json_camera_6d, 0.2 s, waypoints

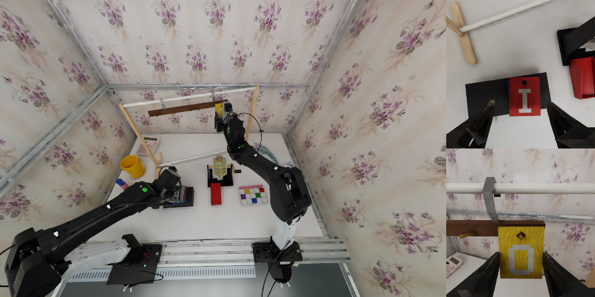R -3 -174 711, -27 -81 53, 96 -21 17, 63. L -235 206 701, 2 19 98, 100 7 -3, 82. Camera 791, 1 -64 -77
{"right": {"position": [-0.003, -0.174, 0.711], "rotation": [0.028, -0.554, -0.832, 0.964, -0.207, 0.170], "gripper": 0.063}, "left": {"position": [-0.235, 0.206, 0.701], "rotation": [0.072, -0.980, 0.188, 0.997, 0.067, -0.031], "gripper": 0.082}}

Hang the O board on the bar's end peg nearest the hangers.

{"right": {"position": [-0.003, -0.174, 0.711], "rotation": [0.026, -0.554, -0.832, 0.964, -0.208, 0.168], "gripper": 0.053}, "left": {"position": [-0.229, 0.215, 0.713], "rotation": [0.064, -0.980, 0.187, 0.998, 0.060, -0.027], "gripper": 0.082}}
